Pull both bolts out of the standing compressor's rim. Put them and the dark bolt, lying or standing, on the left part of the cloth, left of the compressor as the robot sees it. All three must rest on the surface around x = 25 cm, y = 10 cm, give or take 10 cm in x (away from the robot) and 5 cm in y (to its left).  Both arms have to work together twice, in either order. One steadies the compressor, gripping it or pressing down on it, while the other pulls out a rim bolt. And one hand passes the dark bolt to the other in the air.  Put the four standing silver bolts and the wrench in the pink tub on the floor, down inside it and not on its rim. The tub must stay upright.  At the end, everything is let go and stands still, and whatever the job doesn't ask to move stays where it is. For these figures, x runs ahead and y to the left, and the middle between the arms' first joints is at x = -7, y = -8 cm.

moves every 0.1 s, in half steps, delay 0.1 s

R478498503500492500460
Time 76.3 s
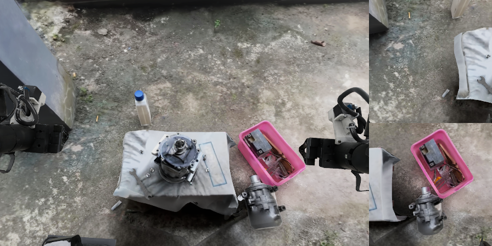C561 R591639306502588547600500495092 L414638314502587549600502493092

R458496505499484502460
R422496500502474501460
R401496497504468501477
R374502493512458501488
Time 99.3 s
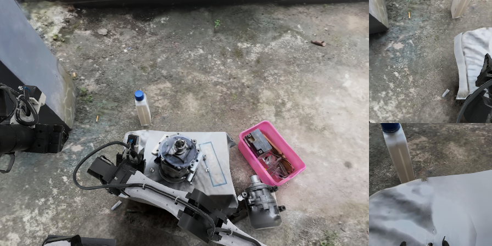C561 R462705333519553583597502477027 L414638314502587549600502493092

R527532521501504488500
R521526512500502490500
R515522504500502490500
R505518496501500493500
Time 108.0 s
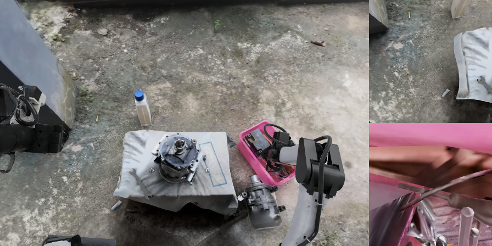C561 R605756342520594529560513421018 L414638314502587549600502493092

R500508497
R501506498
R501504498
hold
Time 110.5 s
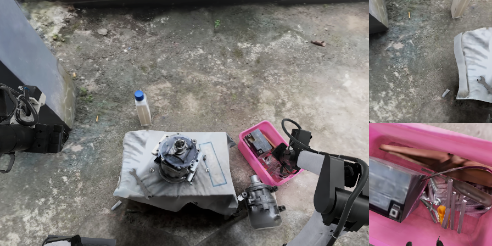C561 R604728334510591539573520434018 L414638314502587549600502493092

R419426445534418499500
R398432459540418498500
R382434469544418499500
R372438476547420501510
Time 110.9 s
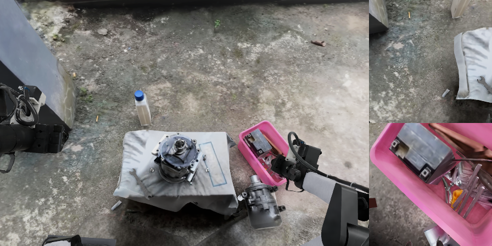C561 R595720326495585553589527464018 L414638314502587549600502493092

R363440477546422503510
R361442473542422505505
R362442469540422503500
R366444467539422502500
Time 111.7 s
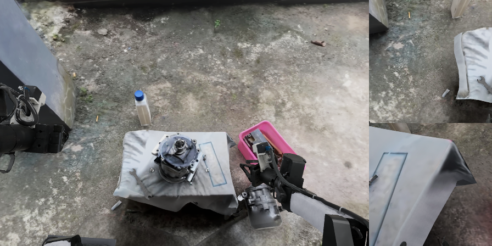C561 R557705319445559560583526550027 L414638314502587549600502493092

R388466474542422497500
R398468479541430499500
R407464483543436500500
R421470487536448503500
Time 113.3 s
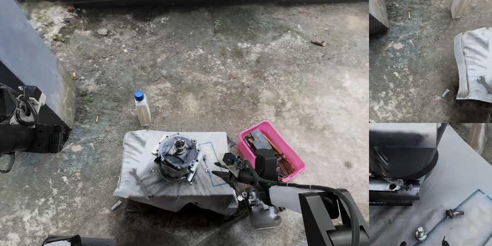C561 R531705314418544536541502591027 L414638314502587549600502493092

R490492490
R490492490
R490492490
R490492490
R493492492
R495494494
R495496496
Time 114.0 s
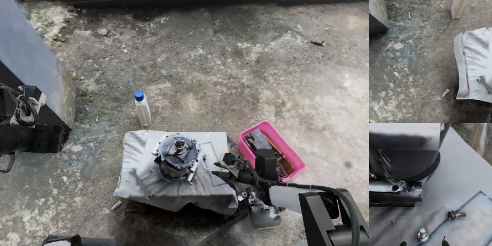C561 R531704314417544535540502592027 L414638314502587549600502493092

R495496496
R497496498
R498496496
R497496498
R497496498
R497496498
R497496498
R497496498
R497496498
R497496498
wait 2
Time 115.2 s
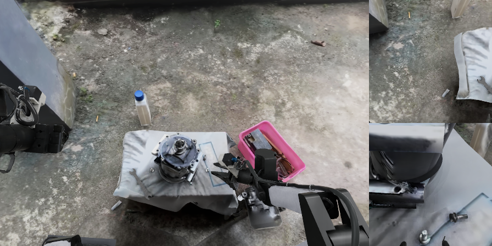C561 R530704314417543535539502592027 L414638314502587549600502493092

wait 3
R488508499
R474520500498500499500
R471530508497500498500
R478544516491504498500
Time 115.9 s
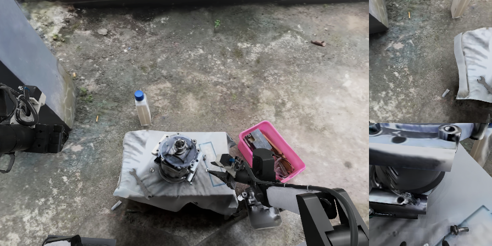C561 R527702314416540535537497593027 L414638314502587549600502493092

R487542520492508497500
R491534521494508498500
R494524521494508498500
R498520519494506498500
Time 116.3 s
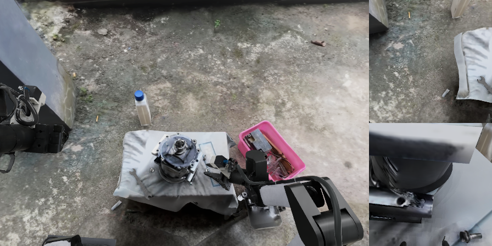C561 R524707314415541534536499593027 L414638314502587549600502493092

R500514520496506499500
R500510520498506499500
R505516514496506499500
R510520510494508498500
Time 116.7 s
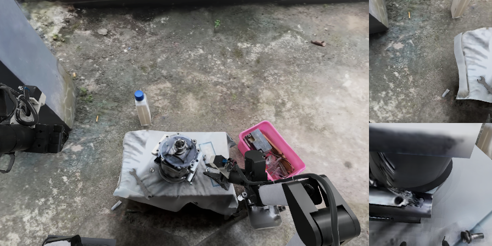C561 R523708314416542534537499593027 L414638314502587549600502493092

R511520509492508497500
R509518507492506497500
R508518506492506497500
R507516508494506498500
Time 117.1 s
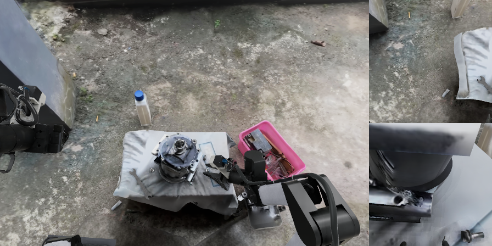C561 R523708314416542534537500593027 L414638314502587549600502493092

R507516511496506499500
R508516509496506499500
R507516508494506498500
R508518506492506497500
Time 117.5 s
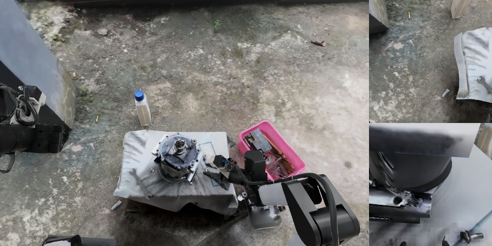C561 R523708314416542534537499593027 L414638314502587549600502493092

R508518506494506498500
R507518508494506498500
R507516508494506498500
R507516508494506498500
R507518508494506498500
R513524513494508495500
R518530516495512494500
R516530515495512494500
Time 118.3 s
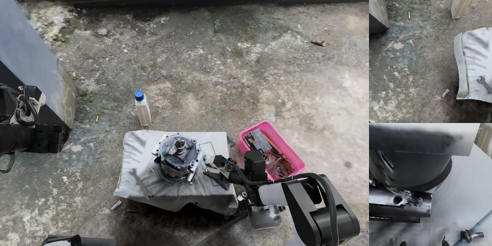C561 R523708314416542534537500593027 L414638314502587549600502493092

R515526514494510495500
R511524511492508497500
R511522509494508498500
R511522509492508497500
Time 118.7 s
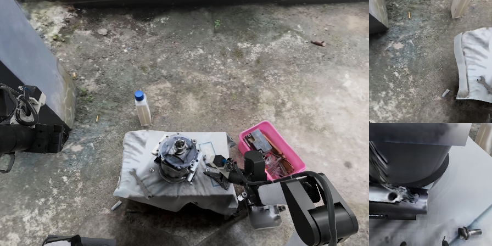C561 R524710315417543535539499592027 L414638314502587549600502493092

R509522507492506497500
R511522506492506497500
R509520507492506497500
R509520507492506497500
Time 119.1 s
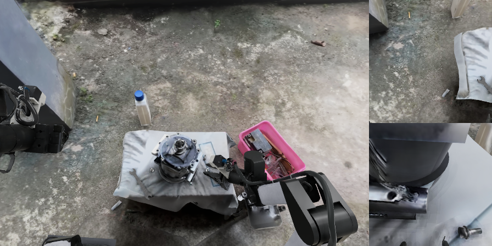C561 R524710315417543535539499592027 L414638314502587549600502493092

R509520507494506498500
R508518509494506498500
R508518509494506498500
R509518507494506498500
R508518509494506498500
R509518507494506498500
R508518509494506498500
R508518509494506498500
R508518509494506498500
R509518507494506498500
R509518507494506498473
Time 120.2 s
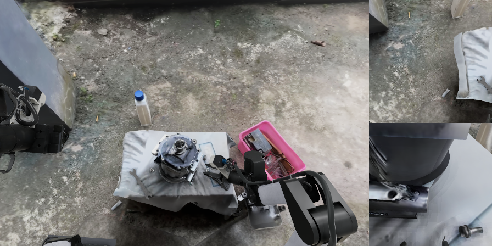C561 R524711315417544535539500592027 L414638314502587549600502493092

R508514509497506498473
R508512509497506498491
R508512509497506498495
R508510509497506498495
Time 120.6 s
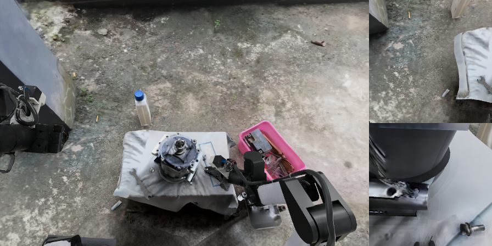C561 R524711315417544535539501592006 L414638314502587549600502493092

R508510509497506498495
R508510509497506498495
R508510509497506498495
R508510509497506498495
R508510509497506498495
R508510509
R507510508
R506510505
R505510504
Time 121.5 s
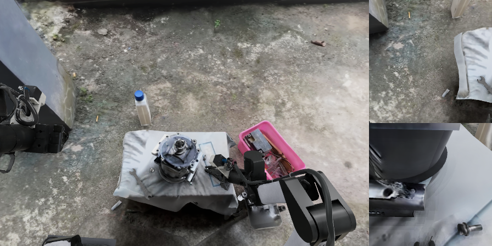C561 R524711315417544535540501592006 L414638314502587549600502493092

R506510502
R506508502
R506510502
R504508501
R504508501
R504510501
R504510501
R504508501
R504508501
R519484502501504498495
R533458503506504499495
R567436509508510493495
R583414514513512490495
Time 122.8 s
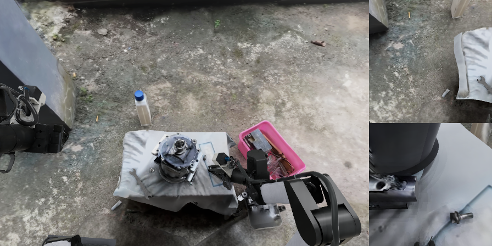C561 R529711316420548537544506589005 L414638314502587549600502493092

R610412525513518480495
R630424535510526470495
R648462541502530458495
R653496540494530452495
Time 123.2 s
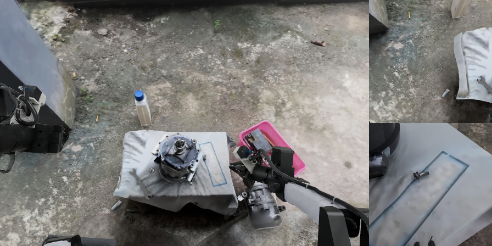C561 R546704316431558542558510581005 L414638314502587549600502493092

R653528545489526449495
R650548548486522446495
R647570543479518448495
R645576539475516450495
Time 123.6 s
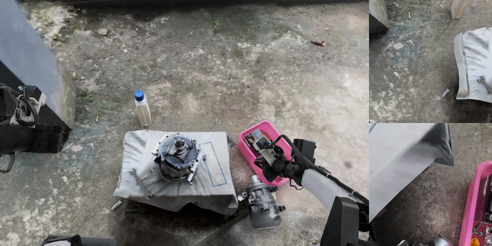C561 R575710323459580544576502565005 L414638314502587549600502493092

R639582549472518451495
R630584560471520450495
R604588581473524446495
R582590594475528440495
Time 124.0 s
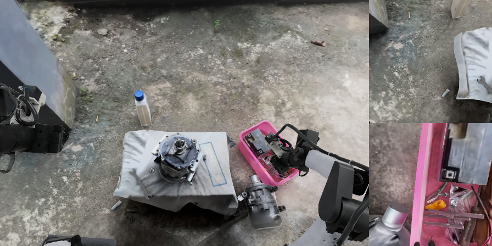C561 R595725329482593533582496557005 L414638314502587549600502493092

R556592584483528447495
R533592571490524454495
R524576541496518469495
R516560525502512481495
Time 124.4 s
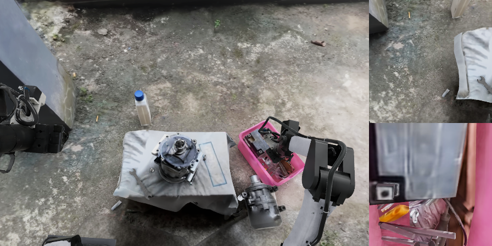C561 R606745343513597520585478547005 L414638314502587549600502493092

R507540518503506490495
R498530519504502495495
R491516518
R488502519506496499495
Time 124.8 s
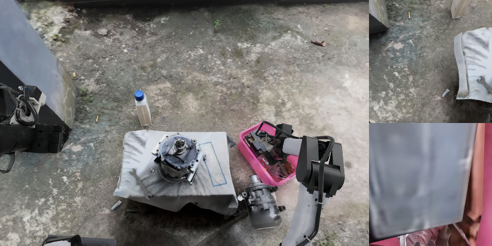C561 R609754343521596518586473543005 L414638314502587549600502493092

R490498510504496501495
R490502497500498503495
R488504496500498503514
R488502496500496503514
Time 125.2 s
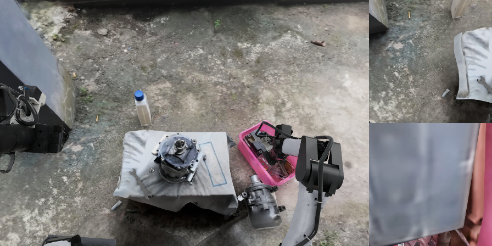C561 R609755343522596518586473543005 L414638314502587549600502493092

R485504496500496503511
R485504496
R484504495
R484504495
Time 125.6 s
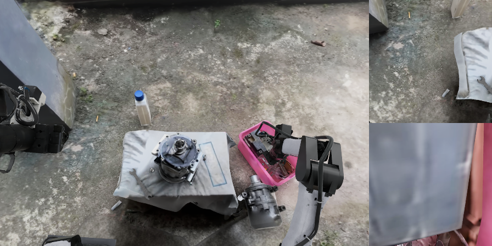C561 R609755343522596519586472543018 L414638314502587549600502493092

R485504493
R485504493
R485504493
R484504495
R482504494
R486502495
R488502496
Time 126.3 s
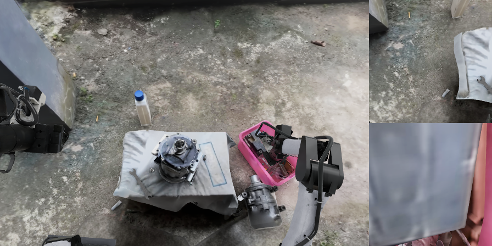C561 R609755343522596518586472543018 L414638314502587549600502493092

R488500499
R488500499
R490500500
R490500500
R490500500
R488500499
R488500499
R490500500
R492498501
R492498501
R492498501
R492498501
R492460514504496501500
R493420525510496500500
R484382523511496499500
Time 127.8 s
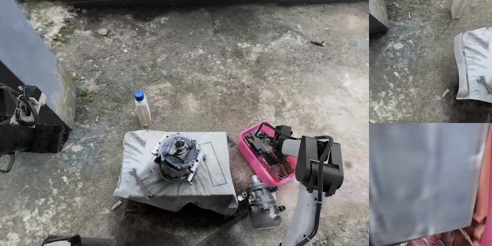C561 R609755341521596517586474543018 L414638314502587549600502493092

R481348528516496499500
R454338507519500502500
R432344480520502503500
R405366449518506506500
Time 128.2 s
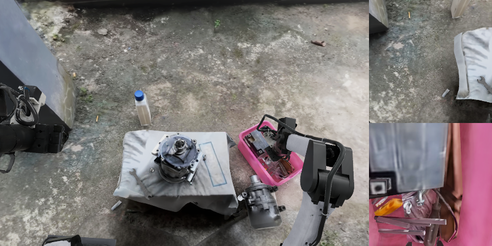C561 R604736341521596520585472544018 L414638314502587549600502493092

R394380438520508510500
R388396429521510512500
R385406423523514513500
R378414426525514514500
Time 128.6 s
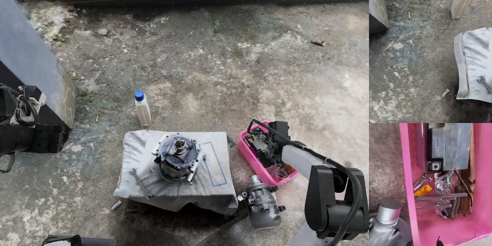C561 R587719329518594528586471542018 L414638314502587549600502493092

R375418426528516516500
R376422432529516518500
R376426434531518519500
R373432439531518522510
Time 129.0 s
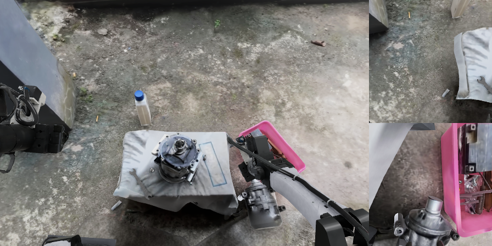C561 R566708318511592537588473539018 L414638314502587549600502493092

R373436439531518522510
R370450442531516522505
R368460448531514519500
R368472451533514516500
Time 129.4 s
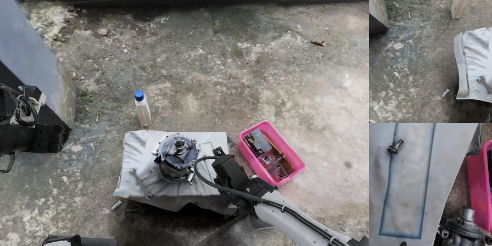C561 R538699305500586552590477538027 L414638314502587549600502493092

R366474457536514515500
R360474468541520516500
R351462480544524522500
R343456500548536527500
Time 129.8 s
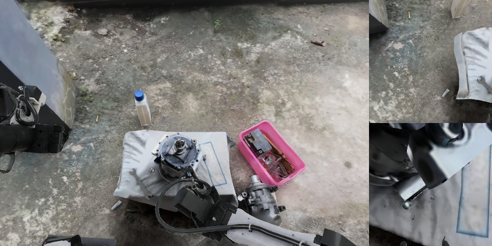C561 R514700294496578562589475537027 L414638314502587549600502493092

R342454514548544530500
R351460539550558536500
R358464559551564542500
R392472581550566544500
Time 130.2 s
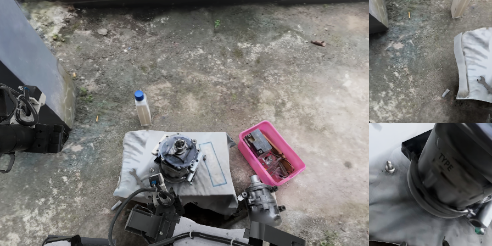C561 R487699294503565576596476517027 L414638314502587549600502493092

R421478593550564544500
R449482579543550539500
R465488571539540535500
R488498551528526519500
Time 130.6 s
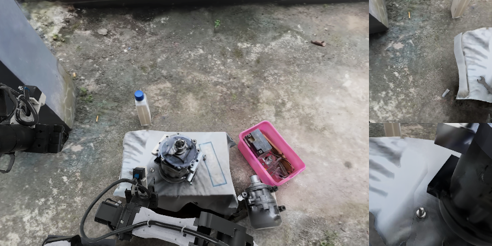C561 R473702303515552584599488489027 L414638314502587549600502493092

R499510537520516510500
R504504524515508504500
R501494518512506504500
R506488515510504500500
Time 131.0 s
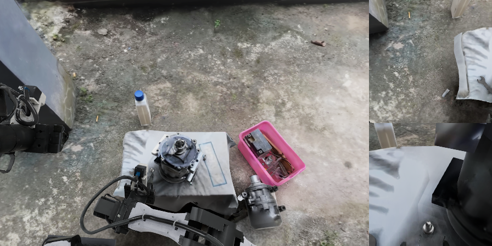C561 R472705309519547586598497480027 L414638314502587549600502493092

R506490512508504499500
R506490512508504499500
R507490513507504498500
R506492512507504498500
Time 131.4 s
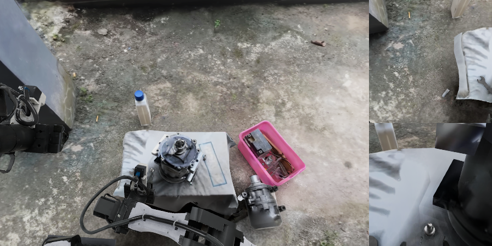C561 R471705309519546587598498479027 L414638314502587549600502493092

R506492512507504498500
R506492512507504498500
R506490512508504499500
R506490512507504501500
R504490511506504499500
R503492510
R501492508
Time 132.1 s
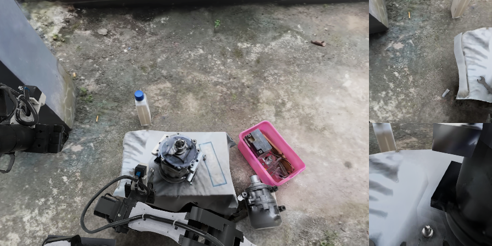C561 R472705309520545587598497479027 L414638314502587549600502493092

R498490509506502502500
R498488509506502502500
R498488509506502502500
R503486515505502504500
R507484521506504505500
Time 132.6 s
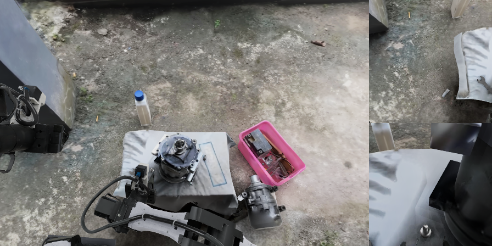C561 R472705309520545587598497479027 L414638314502587549600502493092

R512498527504504501500
R515510527
R515520527502500494500
R518528526502500491500
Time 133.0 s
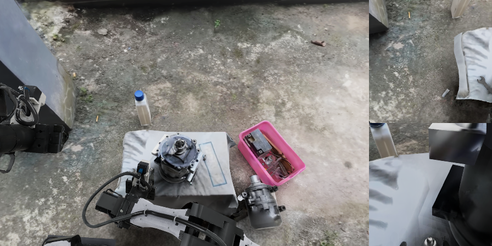C561 R472705313520544587597503476027 L414638314502587549600502493092

R517528521501500488500
R517528518500500487500
R511522509499498489500
R506514502500496490500
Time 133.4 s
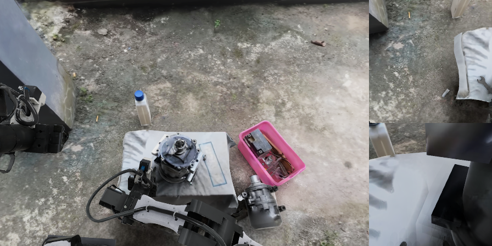C561 R473709316520544587597502476027 L414638314502587549600502493092

R506510499501496493500
R508508499499498492500
R508504499499498492500
R506502499499500494500
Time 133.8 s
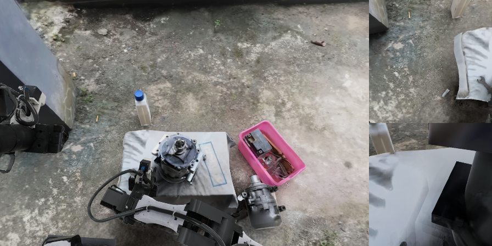C561 R473710316520544588597501477027 L414638314502587549600502493092

R506502499
R504502501
hold
hold
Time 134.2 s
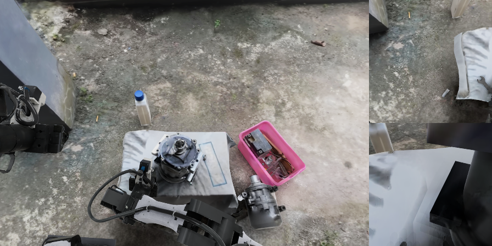C561 R474710316520544587597500477027 L414638314502587549600502493092

R502502501501500496473
R502500501501500496473
R502500501501500498491
hold
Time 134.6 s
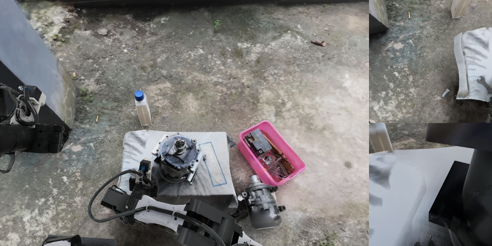C561 R474710316521544587597499477005 L414638314502587549600502493092

hold
hold
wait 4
R487454487504498505496
R471408475506498515496
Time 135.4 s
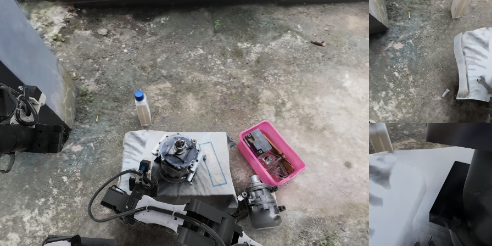C561 R474710316521544587597499477005 L414638314502587549600502493092

R489396446503496515496
R500386422502496524496
R544394400494496531496
R582420397487498533496
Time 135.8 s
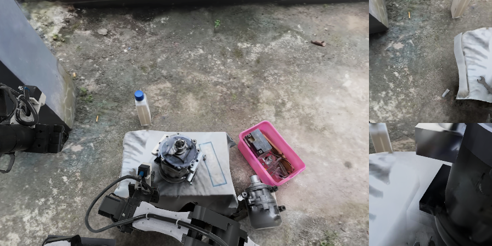C561 R476702307520545587598495480005 L414638314502587549600502493092

R626450423480504532496
R646468449477510533496
R654478475475514529496
R656484497475516526496
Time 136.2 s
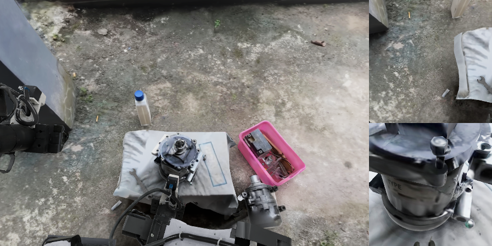C561 R498696295516554583598503479005 L414638314502587549600502493092

R655490519476518524496
R652494529477516520496
R649502537476514514496
R643508540479510511496
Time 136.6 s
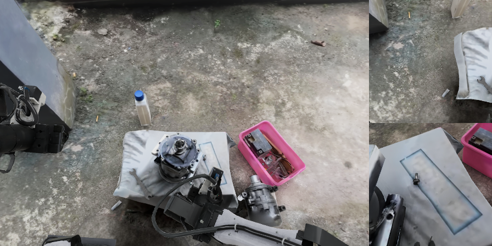C561 R526694300520563575592513464005 L414638314502587549600502493092

R639520542478510506496
R637528543478510503496
R633550540472510501496
R630564538469512501496
